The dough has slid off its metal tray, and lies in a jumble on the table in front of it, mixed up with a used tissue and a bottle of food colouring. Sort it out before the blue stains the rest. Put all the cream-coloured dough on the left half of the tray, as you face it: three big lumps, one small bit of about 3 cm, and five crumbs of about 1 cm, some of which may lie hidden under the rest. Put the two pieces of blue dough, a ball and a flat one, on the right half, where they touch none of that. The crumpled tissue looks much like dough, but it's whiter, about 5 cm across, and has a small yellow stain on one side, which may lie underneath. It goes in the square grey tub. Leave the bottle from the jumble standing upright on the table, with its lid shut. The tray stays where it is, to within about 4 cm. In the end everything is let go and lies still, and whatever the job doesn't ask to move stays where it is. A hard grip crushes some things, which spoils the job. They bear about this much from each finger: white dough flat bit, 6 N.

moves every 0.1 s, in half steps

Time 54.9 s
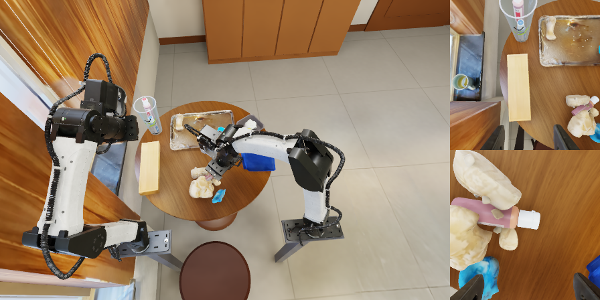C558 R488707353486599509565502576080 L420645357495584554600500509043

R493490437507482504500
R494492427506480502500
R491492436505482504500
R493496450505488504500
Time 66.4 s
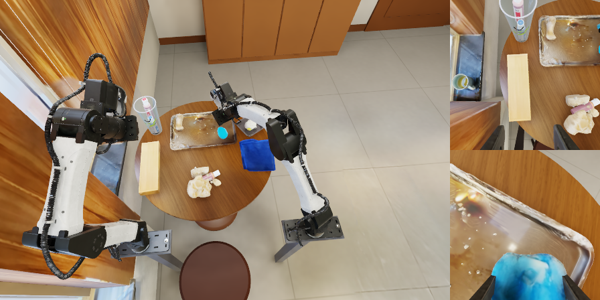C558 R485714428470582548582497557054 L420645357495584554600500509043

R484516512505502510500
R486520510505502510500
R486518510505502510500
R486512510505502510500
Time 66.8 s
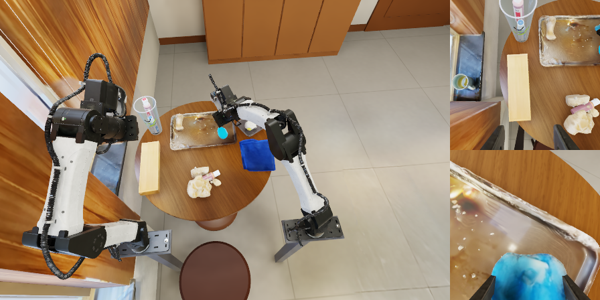C558 R485717428470582548582497557054 L420645357495584554600500509043

R484504512505502510500
R486498510505502510500
R486498510503502509500
R487498508503502509500
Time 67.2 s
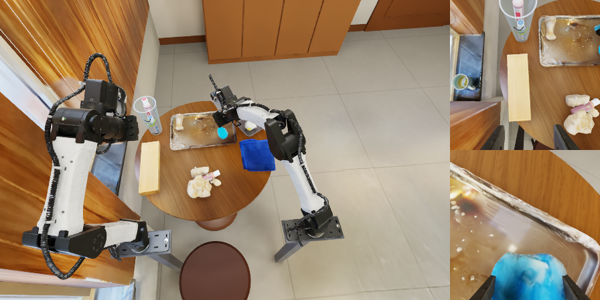C558 R485717428469582548582497557054 L420645357495584554600500509043

R487498508503502509500
R487498508503502509500
R490500505502500507500
R493502502
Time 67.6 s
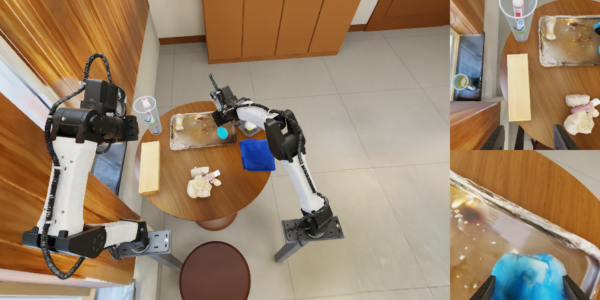C558 R484717430467580550583499556054 L420645357495584554600500509043

hold
hold
hold
hold
hold
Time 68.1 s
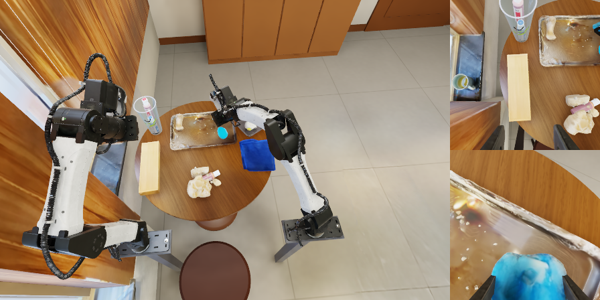C558 R483717430466580550583500556054 L420645357495584554600500509043

R503500499501500498516 L518524491497508503540
R503500499501500498516 L536546484495516509540
R503500499501500498510 L539552483495518509530
R505468497501502498500 L534540485498520512509
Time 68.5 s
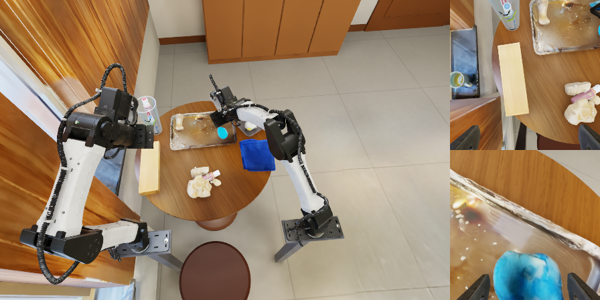C558 R483717430466580550583500556069 L425652354498587549600503500089

R508438494498504499500 L526528491502518513505
R511410491 L528532490502522515500
R509406492500506500500 L519522493502518513500
R527396479502510501500 L517524493502520513500
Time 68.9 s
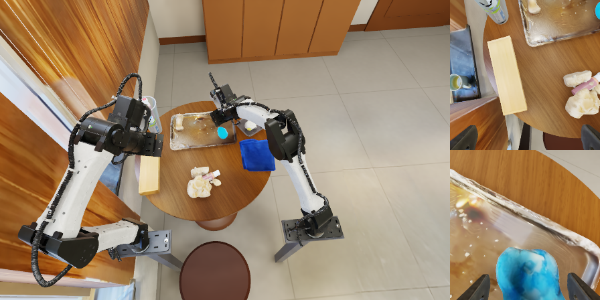C558 R484715429467582548583501555069 L430658352499589546599507490092

R547390464502512501500 L521526494503524516500
R562382450500516500500 L529536488500528519500
R554396462502514501500 L519526491502522515500
R560414462503516499500 L519524493502522515500
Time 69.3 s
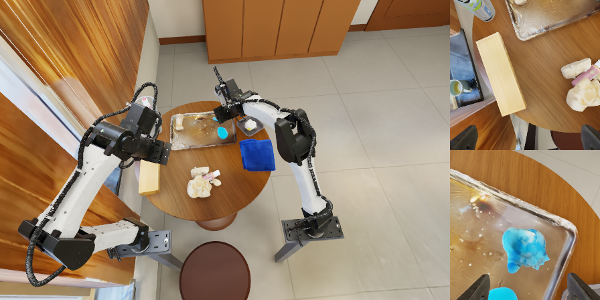C558 R489703423468581549585503552069 L434664350499590544597512478092

R569434453499518496500 L519528493501524517500
R581440442495518494500 L526536489498530518500
R566434458501516496500 L519528491500524515500
R568426458503516497500 L519530493500524515500
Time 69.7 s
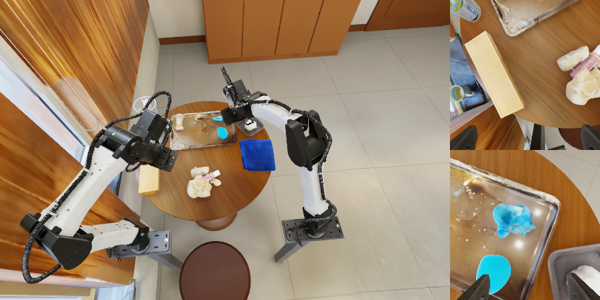C558 R498700416472583548588503546069 L439669348499591541593516466092

R571426453503518497500 L521534492499524516500
R581432442499520496500 L529542488498530520500
R567438452501516496500 L521534492499524516500
R569436453501516496500 L520534496498524518500
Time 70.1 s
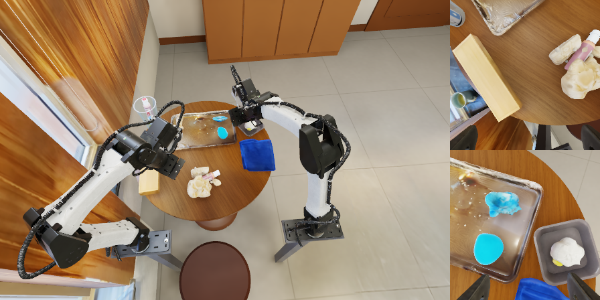C558 R506693410475583549591504541069 L443674346500592540587520455092

R573440447499518496500 L522540496497524518500
R583442436496520492500 L528550492493530521500
R571446447498516493500 L521542494495524517500
R572444445498516493500 L521540494497524518500
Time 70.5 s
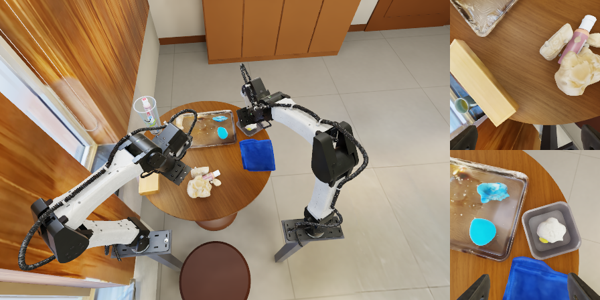C558 R515687404478584550594504535069 L447680344498593536580523445092

R575450440498516493500 L523540493497526518500
R587450431496518492500 L529548488495530522500
R572452443498516493500 L519540491496524520500
R572450443498516493500 L519540491497524518500
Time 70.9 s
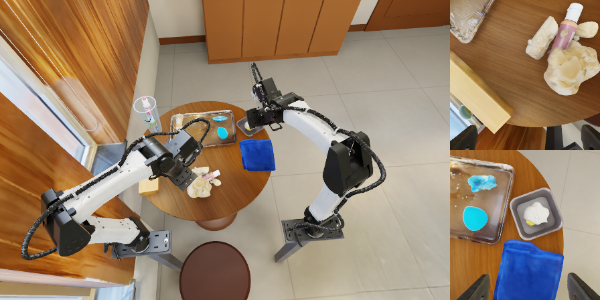C558 R523682397481584551596504529069 L452686342497594533571525435092

R576456438496516492500 L519542491496526520500
R588456427492518491500 L525550487493532521500
R574458437494516492500 L518542489496526520500
R572458437494516492500 L518542489497526518500
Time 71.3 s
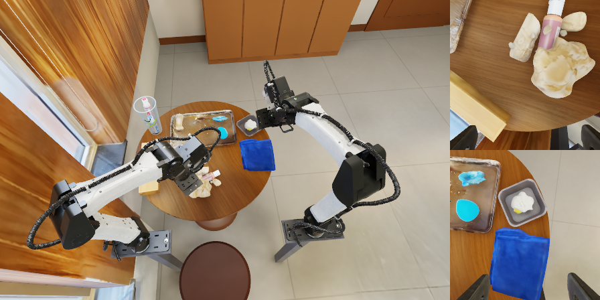C558 R532676391484585551597504523069 L456691340495595531562527426092

R576462432494516492500 L520542490496528520500
R584462426492518491500 L523548486493530521500
R574464431494516492500 L516544488494526519500
R566466437494514492500 L511540491497522518500
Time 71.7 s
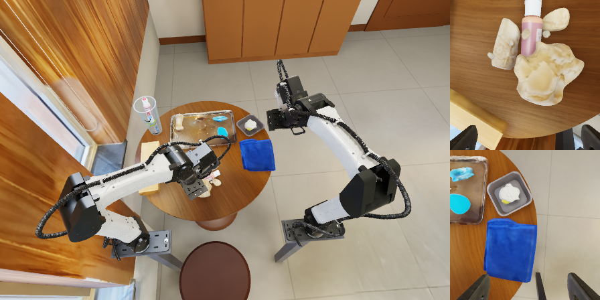C558 R541671385488586550599505516069 L461697339493596528551528419092

R558476441492512491500 L506536494498520514500
R555478444492510491500 L506536494498518514500
R550476448496510492500 L502534492498516514500
R544474453498508493500 L502530492498514514500
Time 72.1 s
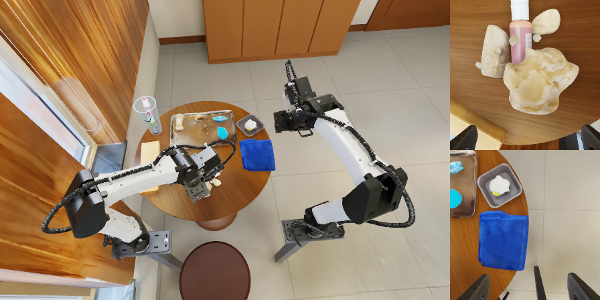C558 R546670380491587549599504512069 L463701338493596527545528415092

R539476456498506493500 L500526494498514514500
R536478459498506493500 L498524493498512512500
R533480460498504493500 L495522494498512512500
R533478462498504493500 L494524492498512512500
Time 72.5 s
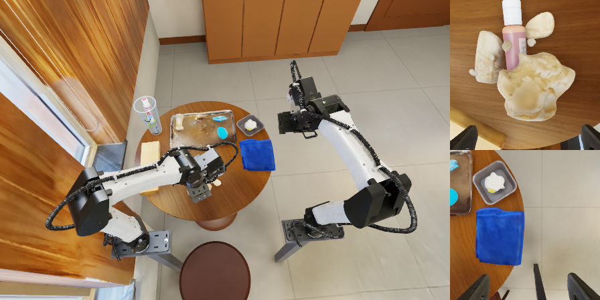C558 R549668378492587548600504509069 L465703338493596527543528414092

R533476462498504493500 L494524492498512514500
R527478467500504494500 L492522491498510514500
R522476469500502494500 L492518493498508512500
R519476472 L490514493499508510500
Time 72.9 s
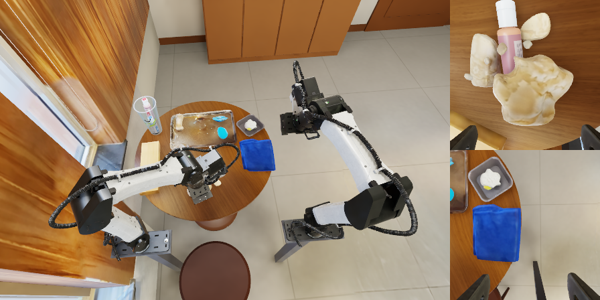C558 R551669376494588546600503508069 L465704338492596527541528413092

R519476474 L488512492499506510500
R518476476504500495500 L488512492498506512500
R515474478504500495500 L488512492498506512500
R514476481504500495500 L487510494499506510500
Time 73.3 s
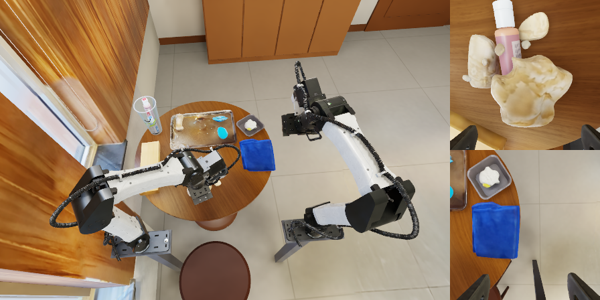C558 R552667374494588547600503507069 L465705338491596527539528412092

R510484488 L489506496500504508500
R506494495 L492502498
hold
hold
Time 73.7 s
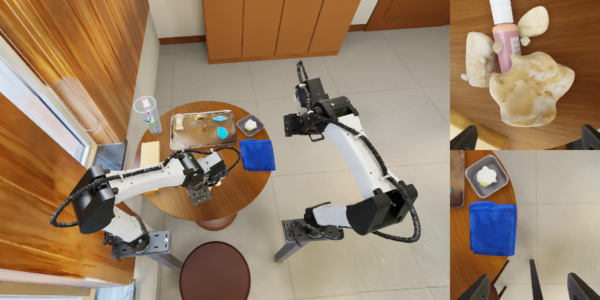C558 R553665373496588547600501507069 L464706338490596528537530412092

hold
R497500503
hold
hold
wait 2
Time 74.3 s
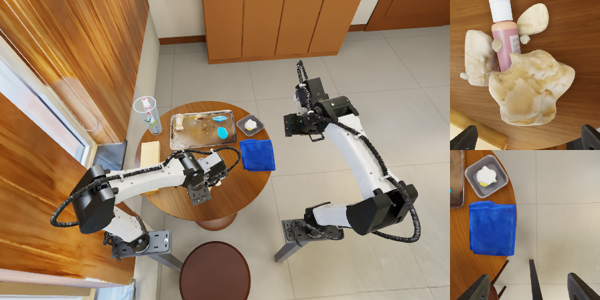C558 R553665373496588547600501507069 L464706337489596527537530412092

hold
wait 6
L501506503
L501512504
L500516506
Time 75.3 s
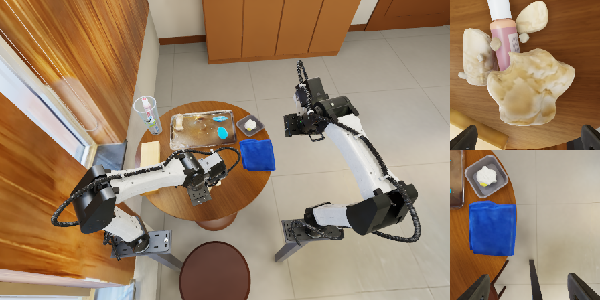C558 R553665373496588547600501507069 L464706337488596527536529412092

L500520508
L503520511
L504520514
L505520516504500495500
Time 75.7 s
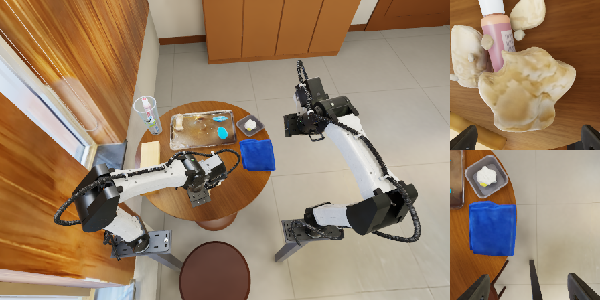C558 R553665373496588547600501507069 L463709337487596526535529411092

L505520516504500495500
L503518518504498495500
L503518518504498495500
L502520520504498495500
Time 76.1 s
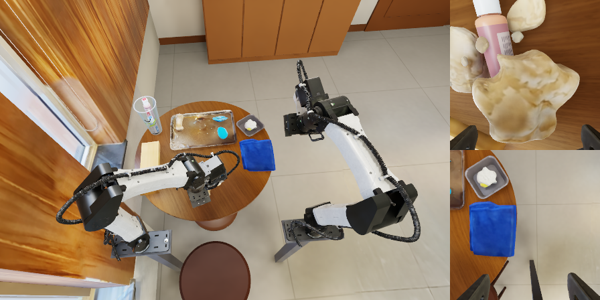C558 R553665373496588548600501507069 L463712337487596526535529411092

L502520520504498495500
L502522520504498495500
L504520520504498493500
L504520520504498493500
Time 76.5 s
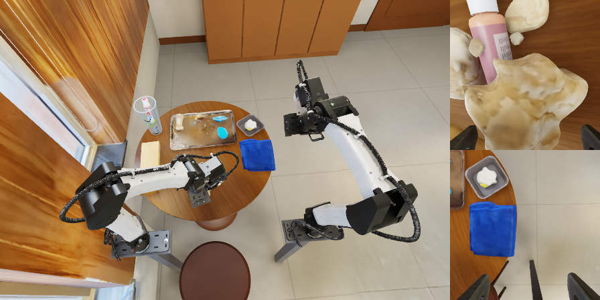C558 R553665373496588548600501507069 L462715338487596526535529411092

L504520520504500495500
L505520518502500494500
L505518518502500494500
L503512516502498494500
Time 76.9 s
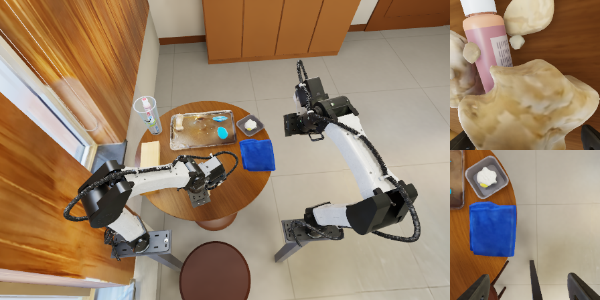C558 R553665373496588548600501507069 L462717339487596526535529411092

L504508514504498495500
L505506512502498494500
L503504509502498494500
L503504509
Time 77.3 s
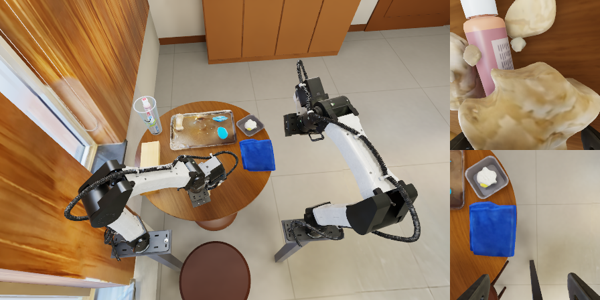C558 R553665373496588548600501507069 L462718340487596526535529411092

L503504509
L504504508
L505502506
L504502501
